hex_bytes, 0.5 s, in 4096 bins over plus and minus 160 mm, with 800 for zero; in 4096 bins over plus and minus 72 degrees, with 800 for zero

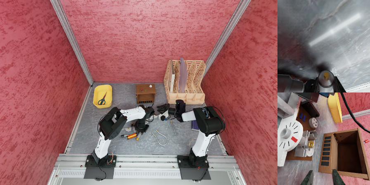R 175 819 494, -85 34 41, -19 -91 37, 30. L 24 868 307, -3 96 -27, 86 -11 -50, 23. Camera 891, 1 77 63, 100 -1 0

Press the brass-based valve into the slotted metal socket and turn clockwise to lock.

800800800800800800AD6CCF7782C1851C9C7E8DC9
